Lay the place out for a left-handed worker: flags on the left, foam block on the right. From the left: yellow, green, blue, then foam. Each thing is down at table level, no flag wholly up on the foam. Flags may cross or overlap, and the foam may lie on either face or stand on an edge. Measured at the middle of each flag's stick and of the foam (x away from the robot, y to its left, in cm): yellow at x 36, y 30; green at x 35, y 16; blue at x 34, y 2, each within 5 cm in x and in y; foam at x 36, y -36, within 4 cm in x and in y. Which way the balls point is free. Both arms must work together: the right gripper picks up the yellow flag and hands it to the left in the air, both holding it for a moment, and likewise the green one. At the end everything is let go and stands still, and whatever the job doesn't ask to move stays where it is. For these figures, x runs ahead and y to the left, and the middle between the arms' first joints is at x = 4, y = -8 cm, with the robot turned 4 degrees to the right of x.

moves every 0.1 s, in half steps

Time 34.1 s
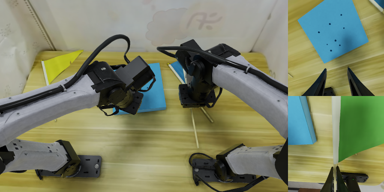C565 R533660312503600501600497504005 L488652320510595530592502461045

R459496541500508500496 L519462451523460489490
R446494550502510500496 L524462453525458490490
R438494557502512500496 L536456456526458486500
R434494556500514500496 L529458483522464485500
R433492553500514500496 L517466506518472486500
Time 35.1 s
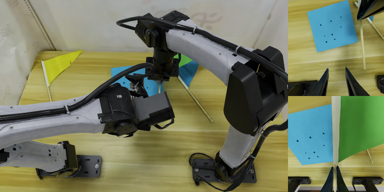C565 R509657332503600501600497493005 L492646310507590544599501483036

R452498502500510498496 L503486505
R455498497499510498496 L500492502
R453498496500508500496 L500492500
R460502496500508500496 L502494500
R468502494499506498496
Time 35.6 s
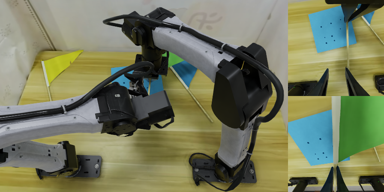C565 R500655334503600501599498487005 L492644311508589545599500484036

R471502493
R473502493
R475502494500504498496
R475502494
R477504494
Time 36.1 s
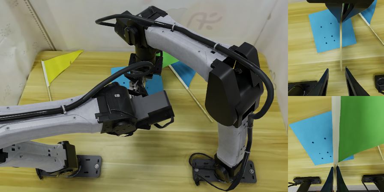C565 R496655334503600501599498485005 L492644311508589545599499484036

R483504494
R489506493
R492506492
R493506494
R493506494
R493506494
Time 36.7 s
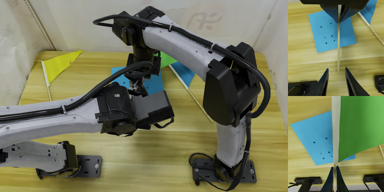C565 R495655334503600501599497485005 L492644311508589545599499484036

R493504494
R497502497
hold
hold
hold
L500518508
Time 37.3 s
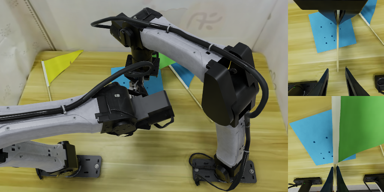C565 R494655333504600501599496485005 L492644311508589545599499484036

L498536518
L494554523
L482572522496502509500
L485558511495504511500
L489544501495504513500
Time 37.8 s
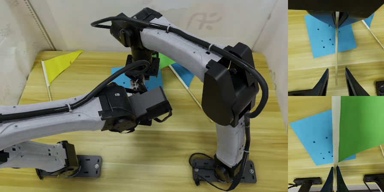C565 R494655333504600501599496485005 L494649315511588547599496484036

L493536496495502511500
L493532496496502509500
L493528496496502507464
L491528496496502507464
L491528496496502507488
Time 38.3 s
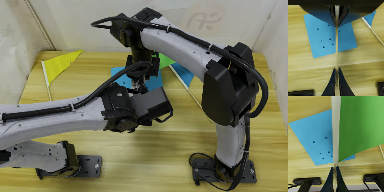C565 R494655333505600501599496485005 L494650315510588547599497483005

L491528496496500507500
L491526496496500509500
R496498499 L489524495496500509500
R496494499 L489520495496500507496
R497492497 L491518494495500505496
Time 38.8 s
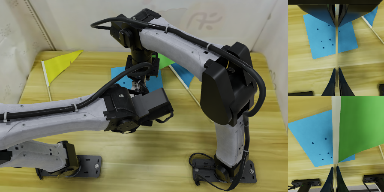C565 R494656334505600501599495485005 L494651316510587547599498483005

R499492498 L491516494495500505496
R499492496 L491514494495500505496
R499492496 L492514492495500505496
R499492496 L492514492495500505496
R499492496499502504527 L492514492495500505496
R499494496499502504527 L493512494495500505496
R500494498500500502517 L497506495
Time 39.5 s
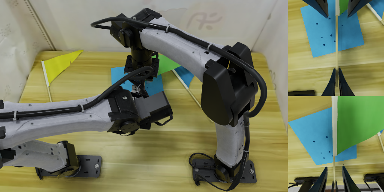C565 R493656333503600499599497484031 L492656314505590543598503482005

R503498503 L509480506504498493496
R505502505 L510476509506498491496
R505502505 L510476511506498491496
R496472507 L508476510506498491496
R490444508 L508480508506498493496
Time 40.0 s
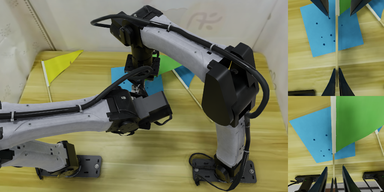C565 R494651332503600499599497484031 L492655314507590543598501482005

R486454513 L506484508505498495496
R489492510 L506488508
R498522501498500493500 L503492505
R500526502496500493500 L479496503502492500496
R500528502496500493500 L454502503500484500496
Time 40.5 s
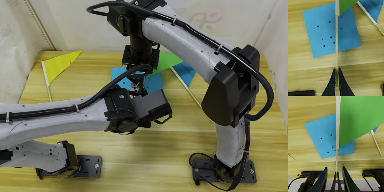C565 R492645333500600502599500484031 L492652315508589545599499484005

R500526502496500493500 L427506502500476500496
R500524502498500493500 L408518497498470501496
R500516500 L411526494497472505496
R502508500 L411526494497472505496
R502504499 L406526495497470505496
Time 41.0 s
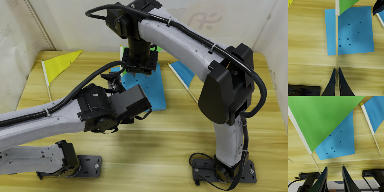C565 R492647333503600501599497484031 L478651316503588547600497500005

R502504499 L411526494497472505496
R517510498499494498500 L413526494497472505496
R533516498499488498500 L409528491496472507496
R539516500500484500500 L414530490494474507496
R557508504501476502500 L414528490494474507496
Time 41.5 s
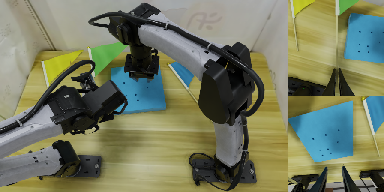C565 R496653332507600497599493489031 L457652317493588547597495524005

R575498507505470505500 L409528491494474507496
R575492507506468508500 L419530488492480508496
R577496505506464508500 L450540502490494508496
R580502504505460505500 L480550515487504509496
R572502502503462505500 L496554516483510508496
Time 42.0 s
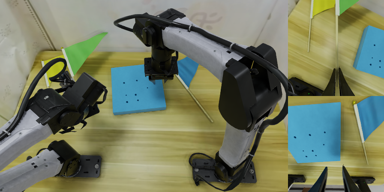C565 R511657332506600498600494505031 L444653320485587548592494539005

R573504504503460505500 L499574504482512508496
R577508505505458505500 L499592498481510503496
R570504501505462505500 L497590489481510503496
R572504502505460505500 L497586481481510503496
R567504503505460505500 L499578479484510504496
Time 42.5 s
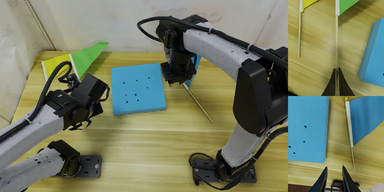C565 R525662333505600499597495525031 L445665323485588545593497537005

R568506501505462505500 L499572479487508503496
R545498501505470505500 L496556476487506503496
R537496501505474505500 L496544476487506503496
R532494502507478506500 L497538481487506501496
R537496501505480503500 L499538481489506501496
